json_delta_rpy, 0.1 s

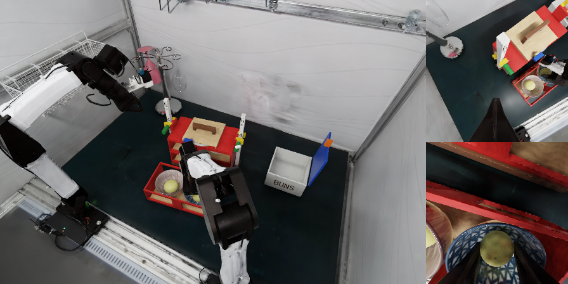R 254 -48 48, 17 7 -98, 47 -88 2, 56. L 330 224 291, 43 -25 -87, -48 -88 1, 0. Camera -134 -299 817, 61 30 -73, 44 -90 0

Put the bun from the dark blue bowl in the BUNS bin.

{"right": {"position": {"x": -1.4, "y": -1.2, "z": 12.8}, "rotation": {"roll": -0.4, "pitch": 0.3, "yaw": 0.0}, "grip": 0.55}}
